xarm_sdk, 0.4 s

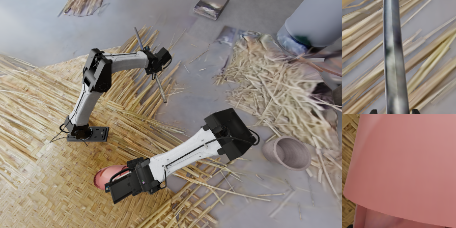R -195 68 160, -8 41 -91, 95 29 5, 80. L 448 39 117, 64 27 -72, 37 -93 -1, 32. Camera -128 -91 746, 36 0 -93, 0 -100 0
right.set_servo_cartesian([-194.6, 68.0, 160.2, 176.9, -24.8, 108.4])
right.set_gripper_position(716)
left.set_servo_cartesian([447.7, 39.1, 117.0, -179.0, -44.0, 21.3])
left.set_gripper_position(291)

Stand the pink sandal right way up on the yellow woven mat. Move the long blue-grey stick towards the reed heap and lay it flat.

right.set_servo_cartesian([-319.2, 150.6, 143.4, 180.6, -28.5, 125.2])
right.set_gripper_position(450)
left.set_servo_cartesian([363.3, -34.2, 112.9, -178.1, -44.4, 11.1])
left.set_gripper_position(0)
